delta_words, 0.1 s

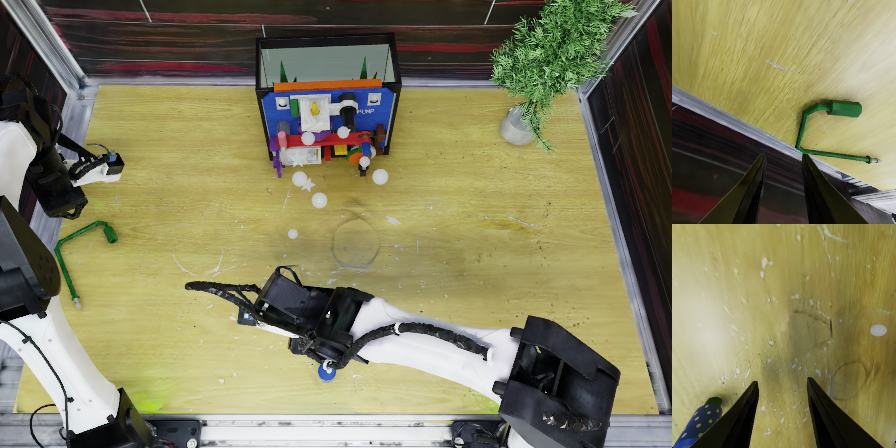R -42 793 190, -22 93 29, 10 -28 96, 50. L -486 790 395, -20 98 -3, 56 9 -82, 35. Camera 857, 1 91 42, 100 -1 0

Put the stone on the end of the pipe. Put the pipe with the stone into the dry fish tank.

R right 28 up 25 near 60 tipnear 13 cw 7 tipright 5 open 1 L right 2 down 8 near 20 tipnear 5 cw 2 tipright 1 close 1
